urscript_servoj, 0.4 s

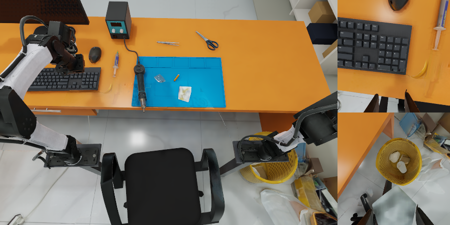R joints -67 79 51 -50 -2 -11, 107 -640 81, 11 -19 -98, -83 -56 1, 50. L joints -6 87 73 -58 -4 -12, 333 378 152, 33 3 -94, 12 -99 0, 29. Camera -185 15 841, 42 -2 -91, -2 -100 1
servoj([-1.1770, 1.3708, 0.8851, -0.8775, -0.0278, -0.1966]) # right
rq_move(117) # right
servoj([-0.1062, 1.5100, 1.2689, -1.0056, -0.0614, -0.2061]) # left
rq_move(174) # left

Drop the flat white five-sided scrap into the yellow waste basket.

servoj([-1.2211, 1.4097, 0.8930, -0.8643, -0.0396, -0.2255]) # right
rq_move(232) # right
rq_move(171) # left
